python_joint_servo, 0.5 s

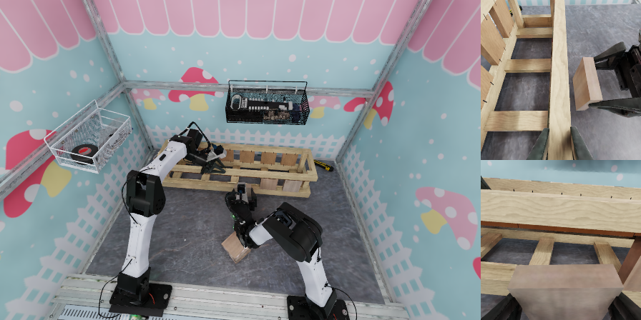R joints 50 120 49 64 48 1, 401 -25 105, 100 3 -10, 3 -100 9, 77. L joints -11 132 125 -66 56 71, 459 70 175, -1 -84 -54, -100 1 -1, 19. Camera -105 -41 824, 70 4 -72, 7 -100 1
right.servo_j([0.864, 2.095, 0.849, 1.113, 0.836, 0.016])
right.gripper.move(0.077)
left.servo_j([-0.194, 2.300, 2.177, -1.152, 0.980, 1.240])
left.gripper.move(0.019)

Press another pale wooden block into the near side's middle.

right.servo_j([0.863, 2.084, 0.852, 1.199, 0.869, 0.015])
right.gripper.move(0.036)
left.gripper.move(0.000)
